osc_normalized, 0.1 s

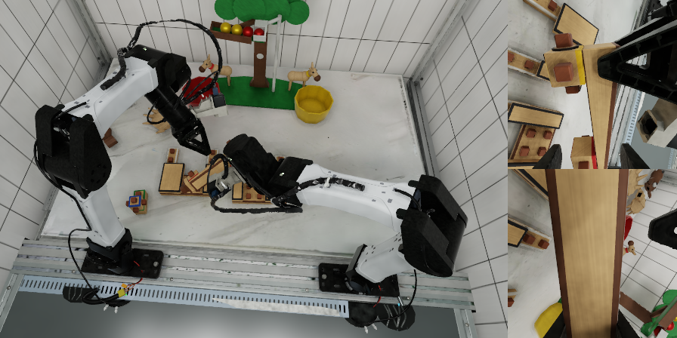R 257 23 181, 69 39 -61, 34 56 75, 31. L 258 107 199, -33 -56 -76, -75 -33 57, 48. Camera -147 -41 847, 48 3 -88, 7 -100 1

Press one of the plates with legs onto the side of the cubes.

[0.002, -0.001, -0.001, 0.000, 0.000, 0.000, 1.00, -0.001, 0.000, 0.002, 0.000, 0.000, 0.000, -0.04]
